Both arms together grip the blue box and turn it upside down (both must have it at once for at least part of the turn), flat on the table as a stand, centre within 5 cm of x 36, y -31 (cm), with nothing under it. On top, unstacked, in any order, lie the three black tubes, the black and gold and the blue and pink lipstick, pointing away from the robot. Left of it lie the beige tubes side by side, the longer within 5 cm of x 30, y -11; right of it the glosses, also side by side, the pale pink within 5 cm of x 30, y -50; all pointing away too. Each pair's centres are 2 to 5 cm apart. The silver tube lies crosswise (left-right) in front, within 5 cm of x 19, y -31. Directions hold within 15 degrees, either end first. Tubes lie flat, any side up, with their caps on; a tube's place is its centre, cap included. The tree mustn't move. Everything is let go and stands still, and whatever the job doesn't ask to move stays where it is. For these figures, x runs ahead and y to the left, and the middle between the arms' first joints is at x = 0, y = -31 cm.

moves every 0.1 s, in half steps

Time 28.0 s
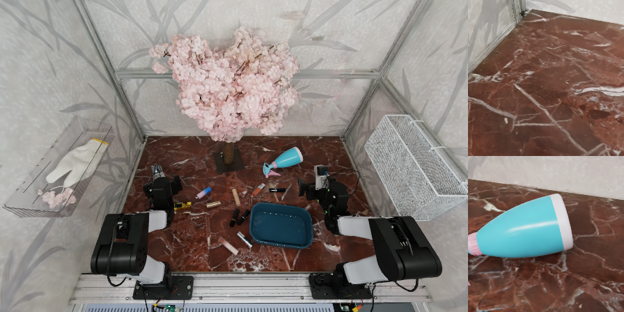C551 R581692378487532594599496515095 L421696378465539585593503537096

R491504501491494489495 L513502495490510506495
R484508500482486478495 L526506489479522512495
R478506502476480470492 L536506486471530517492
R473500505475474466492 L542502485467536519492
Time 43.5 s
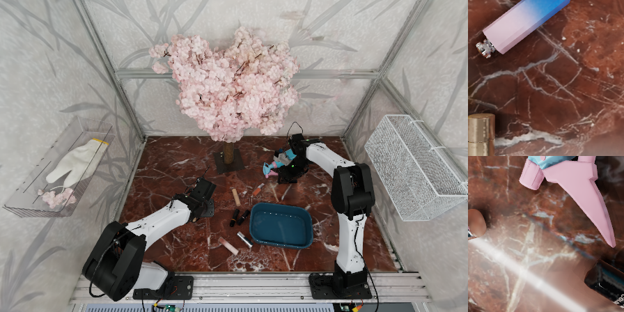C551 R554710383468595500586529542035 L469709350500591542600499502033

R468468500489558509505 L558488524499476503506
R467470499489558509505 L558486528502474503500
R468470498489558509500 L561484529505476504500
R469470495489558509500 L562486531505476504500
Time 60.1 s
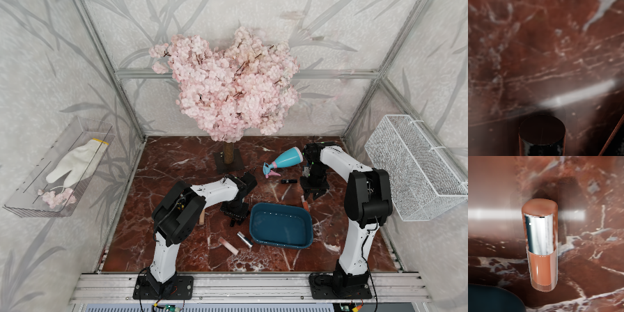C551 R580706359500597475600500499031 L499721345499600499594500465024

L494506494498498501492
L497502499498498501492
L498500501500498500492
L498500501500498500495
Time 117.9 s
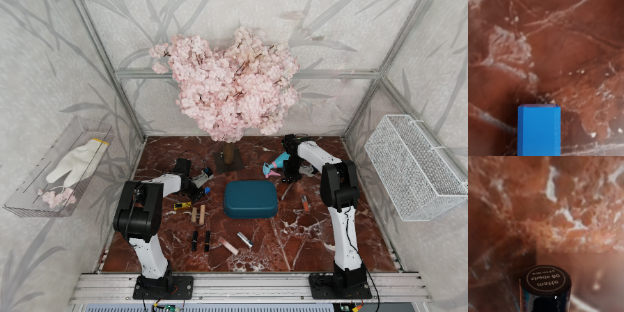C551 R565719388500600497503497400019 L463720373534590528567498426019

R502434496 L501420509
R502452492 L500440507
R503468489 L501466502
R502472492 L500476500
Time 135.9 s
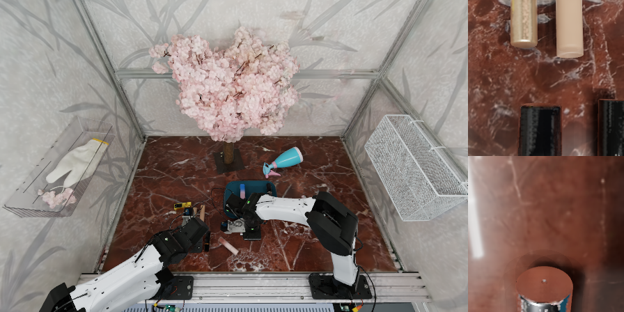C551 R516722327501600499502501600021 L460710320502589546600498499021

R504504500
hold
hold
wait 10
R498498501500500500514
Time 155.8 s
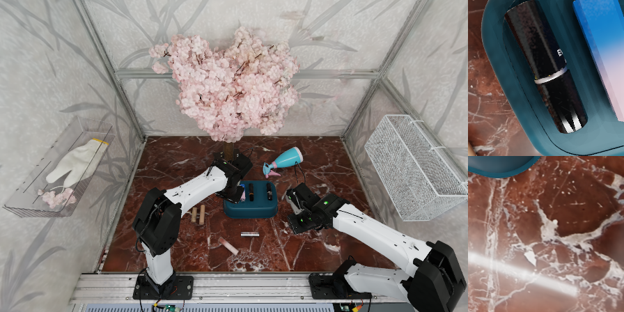C551 R556700328491597520595502532038 L492697355498598519590510457034

R418498490494486497500 L422504462480552493500
R416500487492484498500 L424504466482554490500
R416500487491484496500 L426506469486554488500
R415500485491484496500 L428506473486554485500
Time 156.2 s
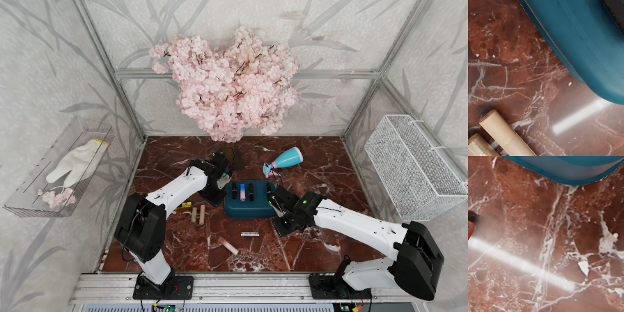C551 R543700326492598515590501543038 L477699352503599510579503439035

R412500484491482496500 L430506479491556480505
R413502482491482496500 L432506482494556478505
R413502482490480494500 L431506485497556476500
R413504479489480493500 L436506489501556474500
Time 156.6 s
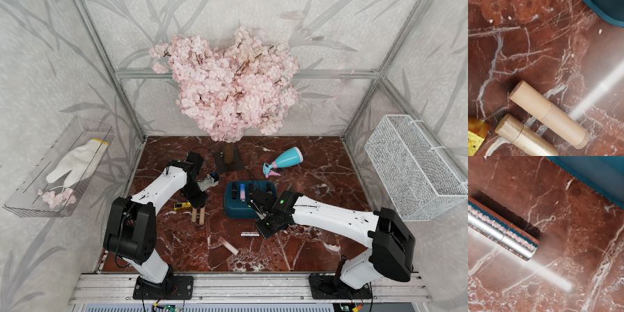C551 R530701325492599512585501553038 L464701351511599503567495426039

R415504478489480493500 L439506494504556472500
R418506474488478491500 L439506494508554470500
R419506473488478491500 L441508498511554468500
R419508473488476488500 L442512499513554467500
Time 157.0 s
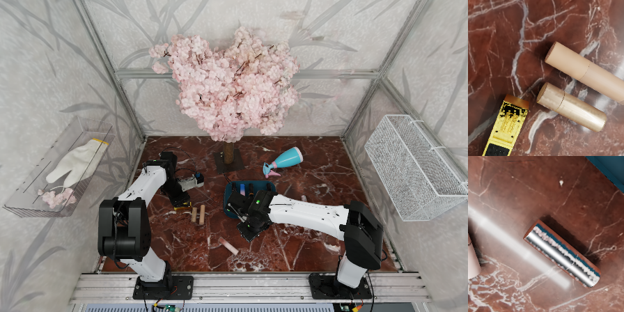C551 R513701322493600507577501563038 L448702354525597504548491413039

R450508478490482492500 L470512497508542474500
R457508479491484489500 L477510497509540476500
R466508481491484489500 L482504501512536477500
R455506482491484489500 L477500504514532476500
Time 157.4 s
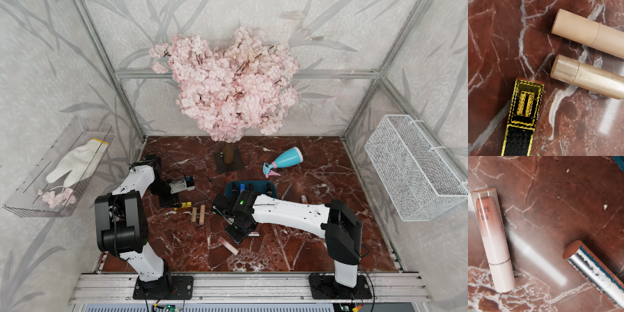C551 R503701320495600504572501570038 L441705354533594503532492405039

R469508483492486491500 L484498505511522480500
R480508482494488490500 L493494504510520482500
R484508484494490490500 L499494503509518483500
R480508486495490491500 L498494504509516483500
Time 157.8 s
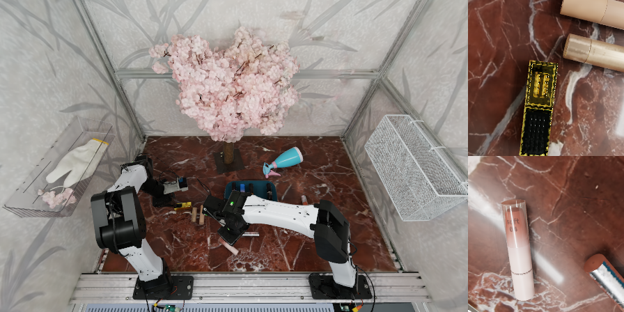C551 R498702319497600502568501573038 L436706356537593506523497403039

R481510488495490491500 L496496500506512483500
R487510487495492491500 L498496501504510484500
R487510487495492491500 L500494500504510484500
R487510487495492491500 L503494501504510484500
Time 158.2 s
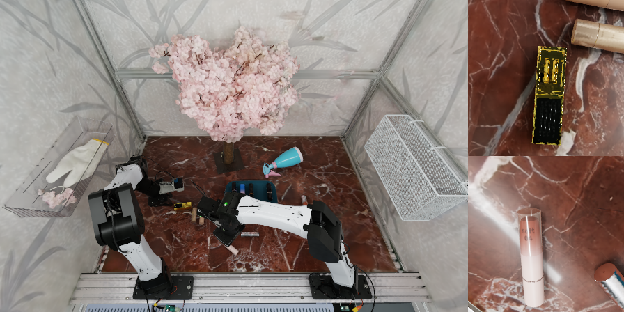C551 R495702318498600502566500575038 L433707357540591507519499402039

R486510488495492491500 L502494499504508484500
R491510489496494493500 L507494496501506486500
R498510489494496494500 L513492495500504488500
R504510491494496494500 L517492493498502489500
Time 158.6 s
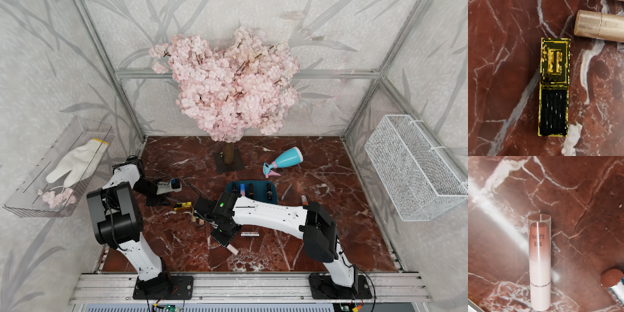C551 R493702318499600501564500577038 L431707358542590508516501401039

R504510491494496494500 L518490494498502489500
R502510492496498493500 L519490493498502489500
R503510494497498495500 L518490494498500489500
R501508495 L515492494498500489500
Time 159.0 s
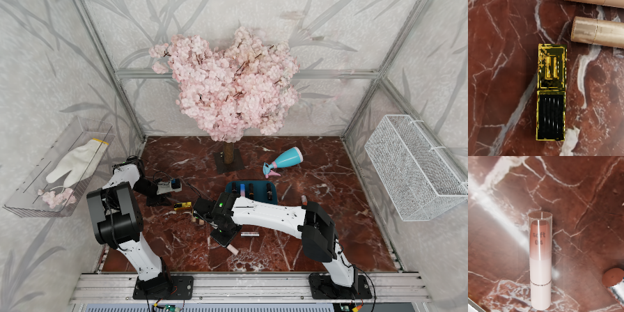C551 R494703317500600500564500577038 L432706358544589508515501401039

R501504495 L511494496498500492500
R500502496 L507496496
hold
hold
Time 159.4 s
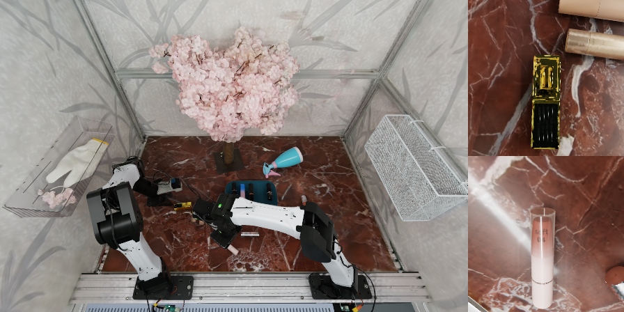C551 R494703317502600499563500577038 L433706357547588507515500401039

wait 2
R500524500 L511524503
R500550500 L524544505501504502500
R502572499 L534564506
R502582499 L541574506498504501500
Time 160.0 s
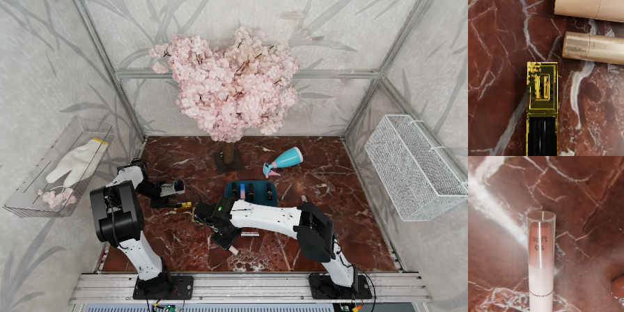C551 R494708316502600499563499578038 L436709357547588506513500401039

R496572500 L535566512
R491558501 L527554514
R491544501 L520540514
R494536501 L516534511
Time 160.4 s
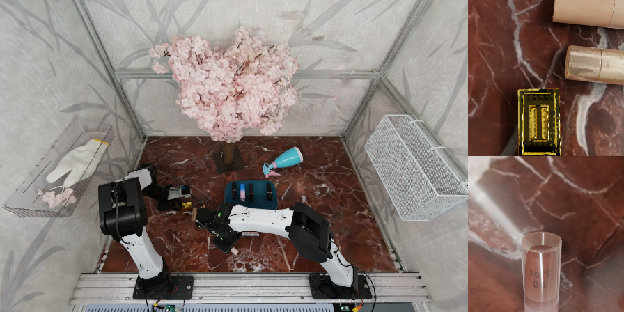C551 R494717316502600499563499578038 L441718357547588504511499401039

R497534502 L515530510
R500532500 L515530505
R502526499 L513522502
R503520498 L509516499
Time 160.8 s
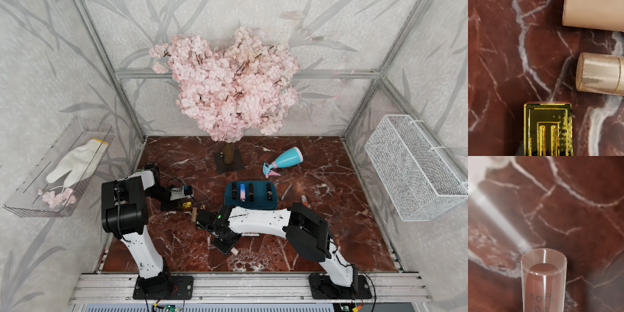C551 R494720316501600499563500578038 L442721359547588505511500401039

R502514499500500500495 L506512499500498500495
R504512500499500498495 L505512497500498500495
R506512499499500498492 L504512495500498500492
R506512499499500498492 L505508497498498501492
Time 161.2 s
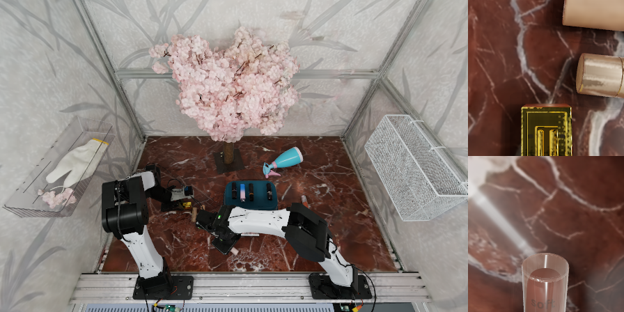C551 R493721316501600499563500578031 L442722359547588506512500401033

R506510499499500498492 L503504501500500500492
R504506500500500500492 L501502502500500500492
R502504499500500500492 L498502501500500500492
R500502500500500500492 L497502499500500500492
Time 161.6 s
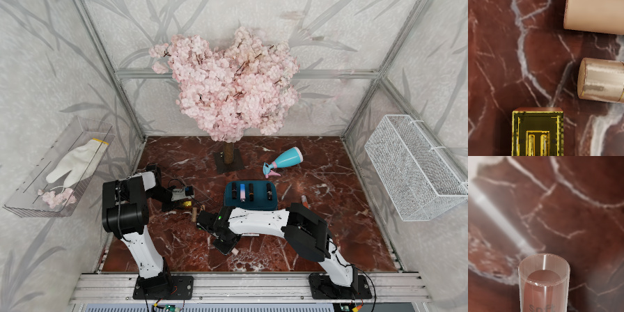C551 R494722316502600499563500578019 L443722359547588506512500401022

R498498501500502500492 L499500498498500501492
R498498501500502500495 L499500498498500501495
R498498501500500500495 L499502498498500501495
R498476501500500500506 L499478498498500501506
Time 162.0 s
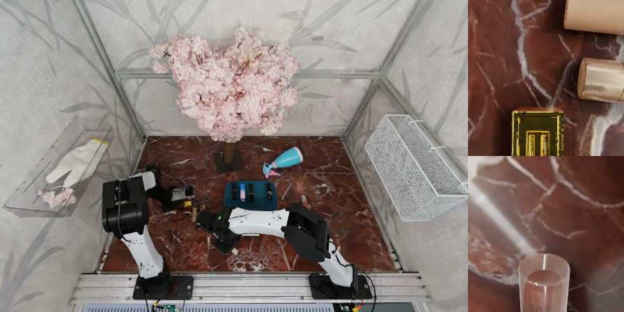C551 R494722316502600499563500578019 L443722359547588506512500401022

R498454501 L499456498
R498432501 L497434499
R498416501 L498416504
R503430501 L498426504
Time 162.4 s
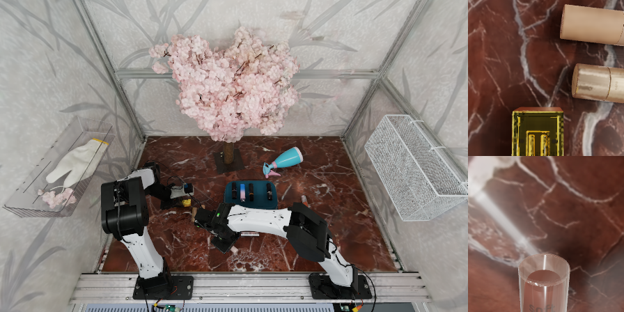C551 R493717316503600499563499578019 L443716359547588504512498401022

R504446500 L497446499
R504458500 L499468494
R501460502 L498478497
R497460502502500508500 L498478501
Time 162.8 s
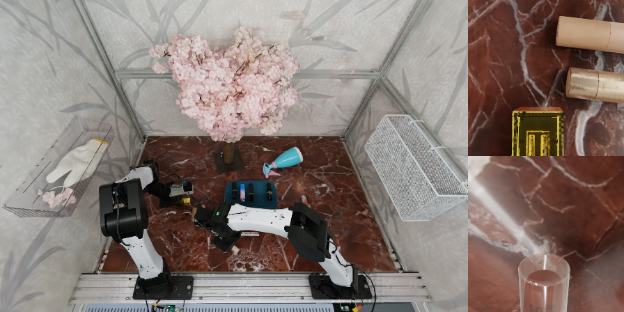C551 R495716316505600498563499578019 L443714358547588503512497401022

R495460503502500508500 L497478502
R493464504502500508500 L496478505505500501500
R495474503503500505500 L497482506505500501500
R498490501 L496490505
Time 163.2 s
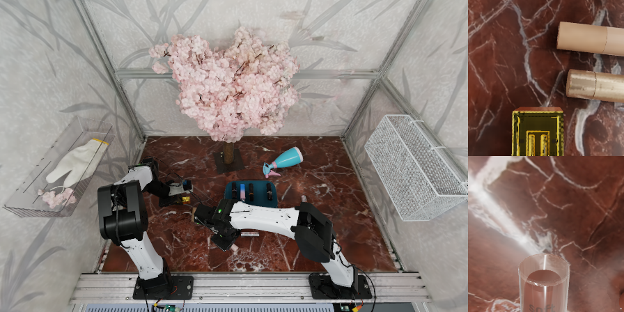C551 R494710316501600499563500578019 L443711359547588505512499401022

hold
R503506501
R501506502
R501506502
R501506502
R501506502
R500506500
R500506500
R500506500
R500506500
R519488509500508500500
R538470522500516500500
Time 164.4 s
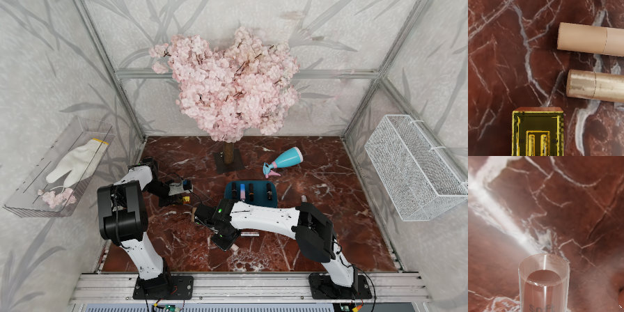C551 R494710316502600499563500578019 L443711359547588505512499401022

R555452530500522500500 L523490489492490507500
R564434539500526500500 L547478477485482514500
R567430539501528502500 L567468468480472521500
R573438534500528500500 L575466458476464523500
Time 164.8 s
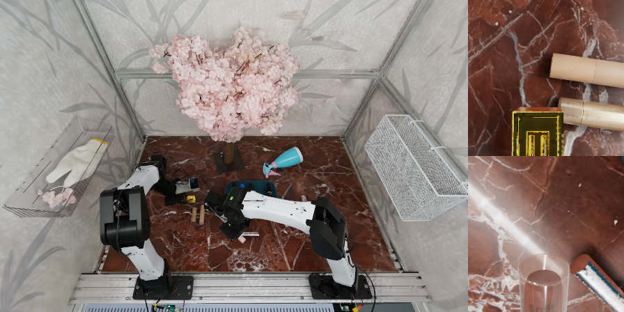C551 R502702323500600499571501570019 L451706357541591505516498401022

R581454531498528497500 L568474453475456524500
R583462535498528497500 L560480453473450525500
R584472536498528497500 L558482457476446526500
R584478536498526497500 L561480462480444526500
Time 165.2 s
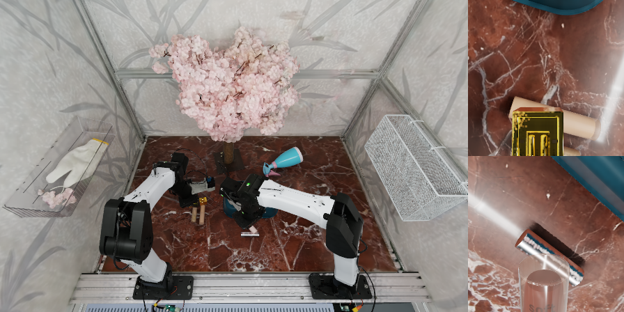C551 R514696329501600499580500560019 L464701351530595502532491406022

R584486536499526498500 L563478472486442524500
R582490537499526498500 L564474483494442525500
R582494537500524500500 L566470498500440523500
R579494540501524502500 L568470504503440521500
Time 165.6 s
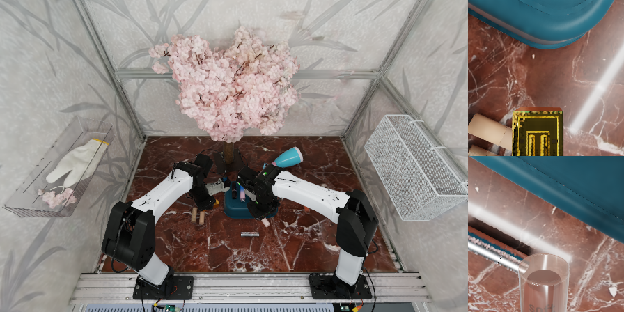C551 R527696336502600497588500548019 L477697346519598502552492415022

R577494541501522502500 L568474513507438519500
R574494543502520503500 L568484518508438518500
R572494544504520502500 L570494524508438518500
R573496541503520501500 L570498528512438516500
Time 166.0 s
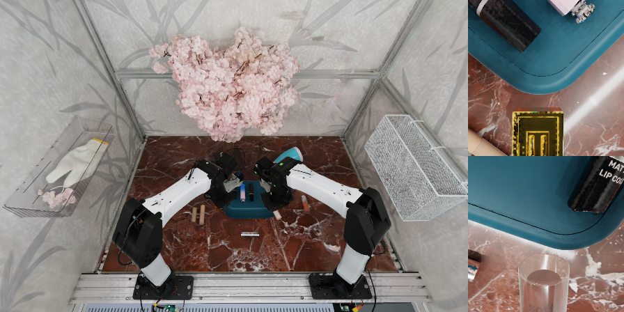C551 R540695343502600497593500535019 L490692346511599509570499428022

R573498541503520501500 L570498536514438512500
R573502541503520501500 L568498541519440509500
R574512540503520501500 L568500548522440506500
R573518541504518502500 L568502553524440505500
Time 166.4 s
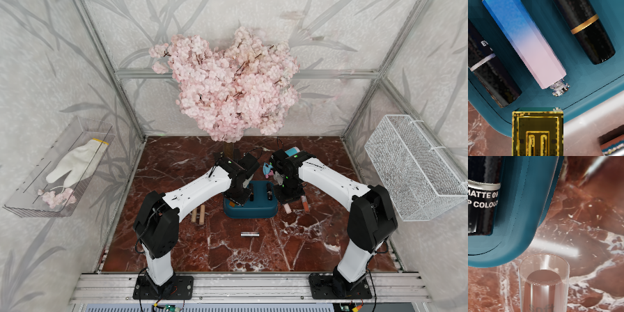C551 R552697350501600496597500523019 L503691351505598518585505447022

R569528538504518502500 L568504557526442501500
R564536539505518501500 L569506559527442498500
R559546537505520501500 L568506557527444495500
R555554538503520501500 L570506561530444492500
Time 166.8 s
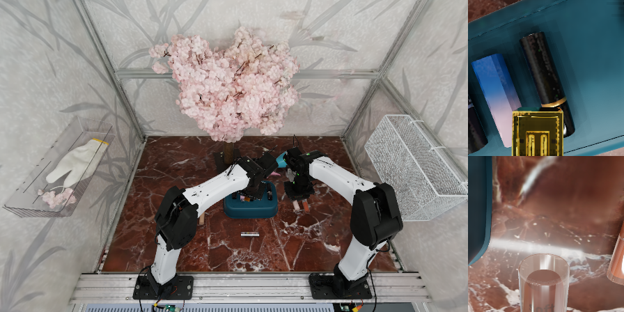C551 R563702355500600497599500511019 L516690357502596528595507469022

R549566536503520501500 L567516558530444487500
R542580531502520499500 L566528557530446485500
R528586521502516499500 L549550548529454486500
R516586516502514499500 L536564542527462487500
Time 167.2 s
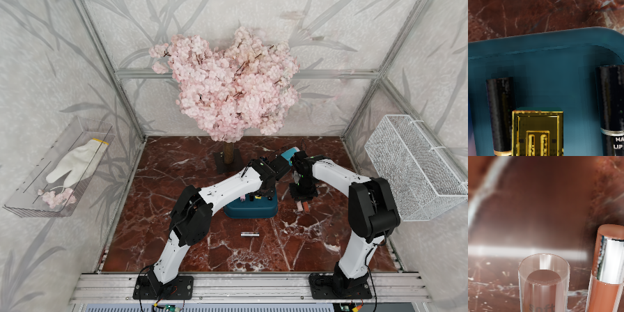C551 R569712358500600496600500503019 L525695362501593537599503490022

R508574514504510500500 L520566534522472490500
R504564511504508500500 L510566529518480494500
R503542510504506500500 L511548526514488496500
R505526509503506501500 L509532523513492499500
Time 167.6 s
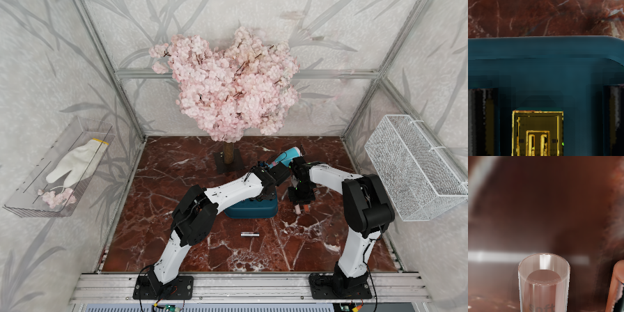C551 R569720359500600498600500502019 L526701364501591541600500497022

R506516506502506499514 L508520521512492500514
R507514500499506498510 L503518517510494501509
R507514496499506498506 L499520514509494504500
R507514496497506499500 L498522513507494505500
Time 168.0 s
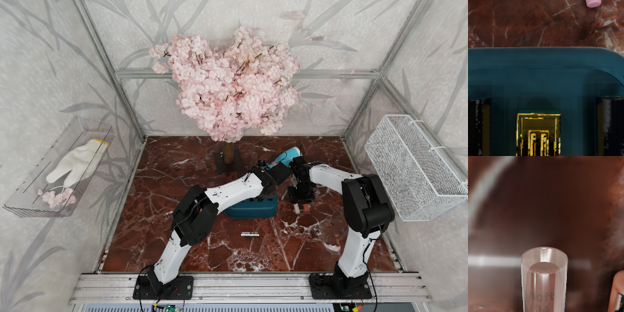C551 R569721360500600499600500501029 L527701365502590543600498498031

R507512496 L499520510505494504500
R505508497 L498518504
R502504496 L498508501
R501474497 L498472501
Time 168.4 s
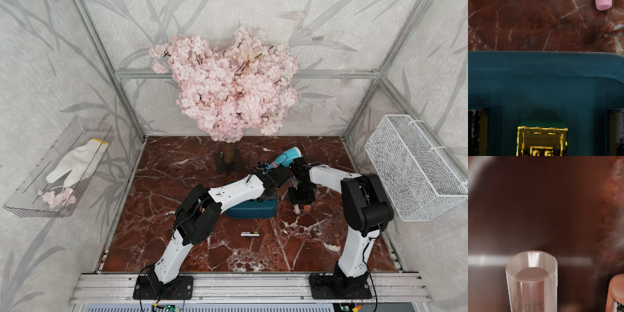C551 R570722360500600498600500499029 L526704366499589545600500500031

R501446497 L500442500
R507422489504500500500 L485420495
R512404486513500502500 L472410488
R527410463518498503509 L439426475497502502506
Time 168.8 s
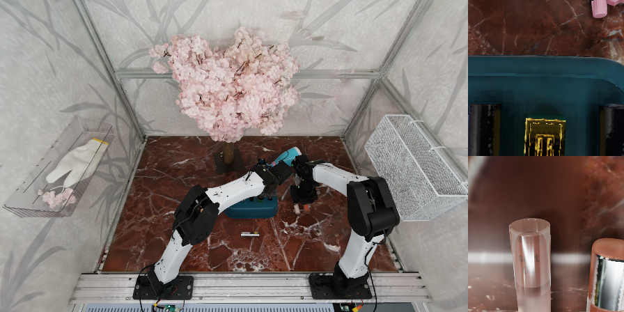C551 R571716358500600498600500498029 L526699366499589545600501501031

R543430442517498502509 L420428470497502499506
R546458429512498500505 L415438466
R546468431513496499500 L411448471497502499500
R544468437516492500500 L414458472
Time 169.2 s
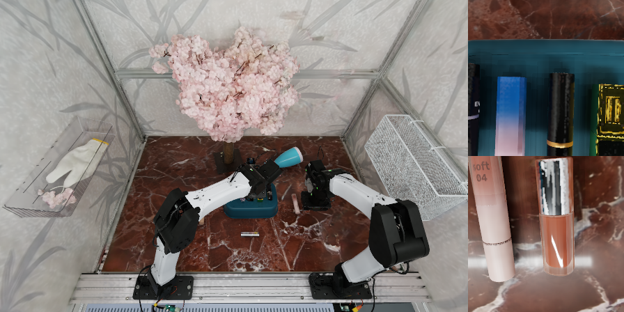C551 R578708346499600506600502495038 L513692360497590544600503502036

R543468442519492501500 L421466472495504499500
R540468453521492500500 L429466474495504496500
R534472459518492499500 L441466479496506493500
R528478465514490496500 L450470478496506493500
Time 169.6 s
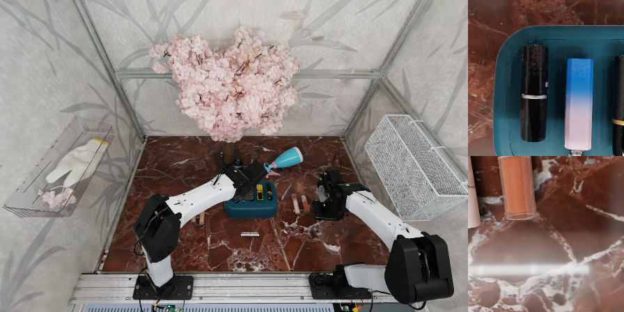C551 R585704338498599514600502495038 L501689357495590543600504503036

R517484478510490497500 L470474485498506492500
R507488489505490497500 L477476488498506492500
R502492496503492498500 L479478487497506495500
R502492499503494498500 L476478486497506495500
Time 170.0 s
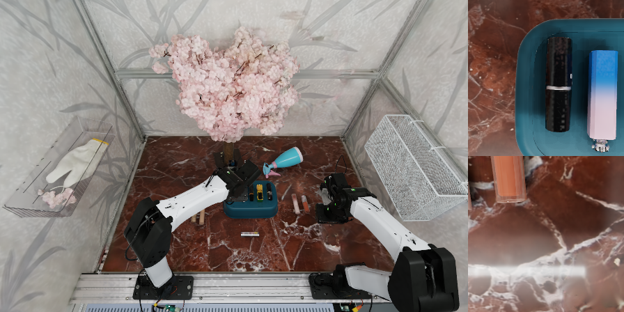C551 R586704335499599515600502496038 L497689355495590542600504502036

R502492499503494498500 L477476488499506494500
R502492499503494498500 L479478487498506492500
R502492499 L480478489498506492500
R500494500 L482478490498506492500
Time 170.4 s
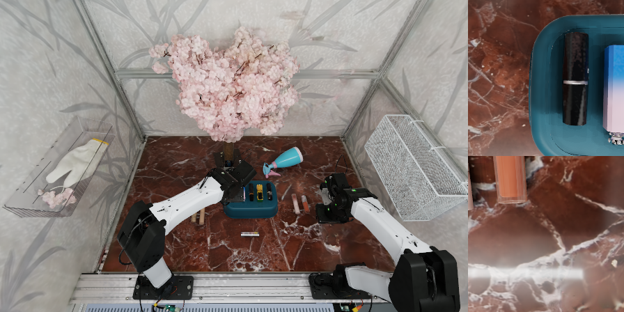C551 R586703336499599517600501498038 L494688354495591542600504502036

L485478490499504494500
L490480492499504494500
L496482493499504494500
L496484493497504495500
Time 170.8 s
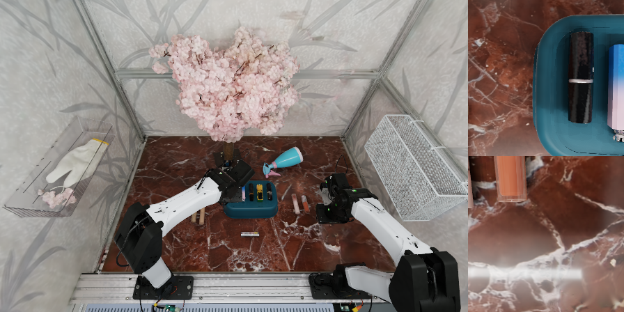C551 R587703335499599517600501499038 L492687354495590542600504502036

L496484493497504495500
L496484493497504495500
L496484493497504495500
L497488495
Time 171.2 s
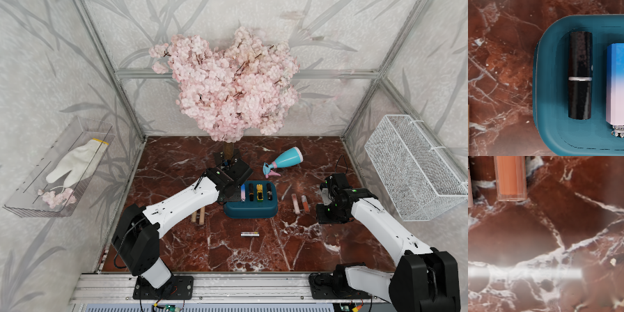C551 R587703335499599517600501499038 L492686353497591542600502501036

L500494496
hold
hold
hold
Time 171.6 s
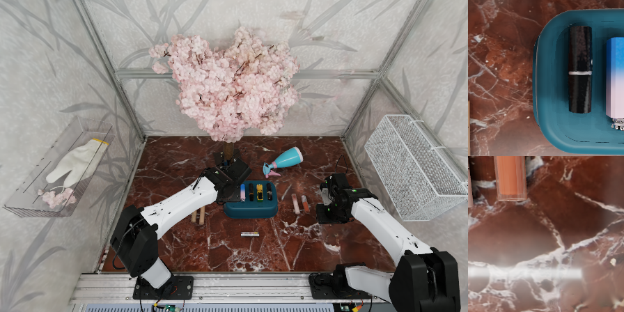C551 R587703335499599517600501499038 L492685353499591541600502500036

L502498503
L502498503
L502498503
L502498503
L502498503
L502498503
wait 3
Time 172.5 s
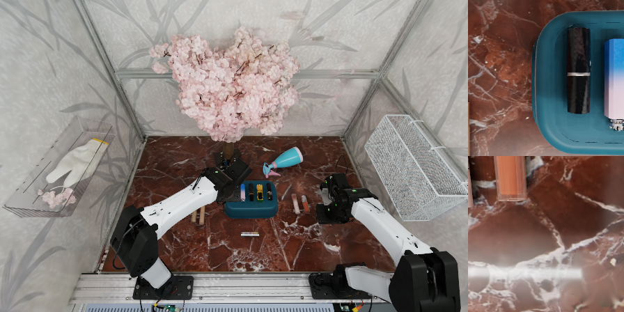C551 R587703335499599517600501499038 L492685353499591541600501500036

hold
hold
hold
hold
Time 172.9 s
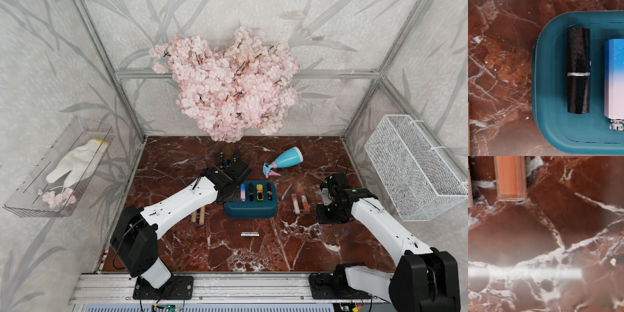C551 R587703335499599517600501499038 L492685353499591541600501500036

hold
hold
hold
hold
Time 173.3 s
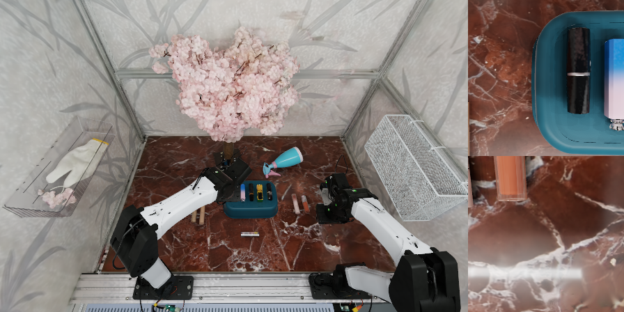C551 R587703335499599517600501499038 L492685353499591541600501500036

done
